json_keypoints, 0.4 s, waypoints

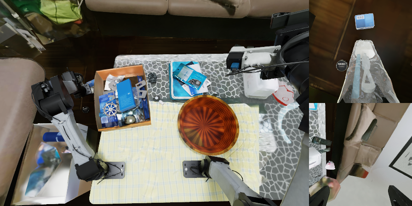R 314 -283 466, 90 -16 -41, 44 29 85, 92. L 465 448 -161, 34 14 -93, 38 -92 0, 30. Camera 54 1 736, 34 -1 -94, -1 -100 1
{"right": {"points": [206.3, -264.8, 515.4, 289.5, -299.8, 418.6, 338.7, -267.1, 513.4]}, "left": {"points": [423.7, 431.2, -50.0, 474.5, 425.5, -161.4, 455.5, 471.3, -161.3]}}

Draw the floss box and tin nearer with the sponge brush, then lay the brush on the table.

{"right": {"points": [206.5, -264.8, 515.6, 289.4, -299.8, 418.4, 338.9, -267.1, 513.6]}, "left": {"points": [429.7, 420.7, -30.9, 479.5, 431.4, -140.0, 471.5, 449.8, -140.0]}}
